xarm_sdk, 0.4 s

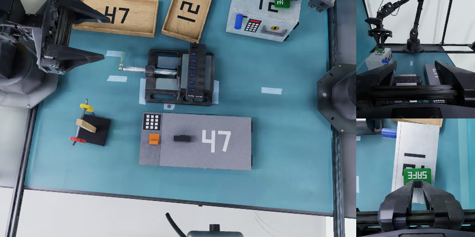R 227 -245 152, 2 50 -86, 100 0 2, 11. L -4 176 297, -1 -100 -2, -100 1 3, 70. Camera -250 14 790, 20 1 -98, 8 -100 1
right.set_servo_cartesian([226.5, -245.3, 152.1, 179.0, -30.3, 90.3])
right.set_gripper_position(137)
left.set_servo_cartesian([-4.5, 175.9, 296.7, 133.8, -88.0, -44.3])
left.set_gripper_position(850)

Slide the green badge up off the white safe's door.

right.set_servo_cartesian([222.2, -247.5, 139.0, 179.9, -30.0, 89.7])
right.set_gripper_position(0)
left.set_servo_cartesian([-4.6, 175.9, 296.8, 135.3, -88.1, -45.9])
